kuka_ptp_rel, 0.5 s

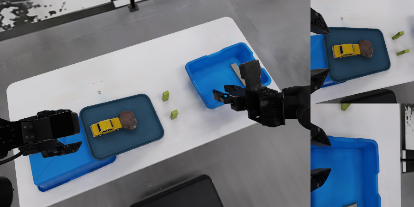R joints -5 -68 29 -121 -91 28 -44, 434 -299 139, 61 1 -79, 1 -100 -1, 43. L joints -51 69 -52 -129 2 42 -71, 428 220 280, 18 -29 -94, -97 13 -22, 65. Camera 237 48 817, 33 -12 -94, -35 -94 0

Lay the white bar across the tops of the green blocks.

R: PTP_REL {A1 -6.65, A2 -0.88, A3 -0.92, A4 10.14, A5 -2.07, A6 8.50, A7 8.15}
R: GRIP(44.0)
L: GRIP(65.6)
